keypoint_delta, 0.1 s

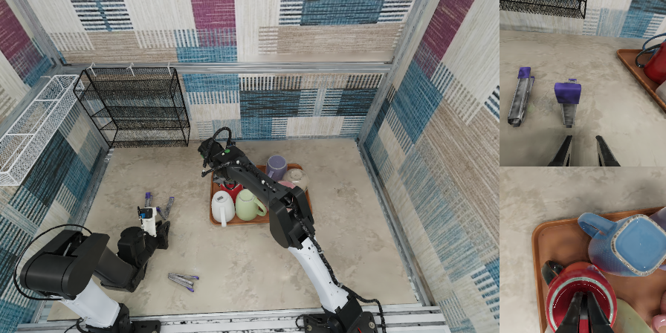R -78 781 593, 6 87 49, 99 -1 -10, 7. L -314 846 441, 18 42 89, 98 -12 -14, 26. Camera 883, -1 77 64, 100 2 0

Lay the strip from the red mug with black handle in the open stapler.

R510467485466489508456497511 L509481488528502484543520484
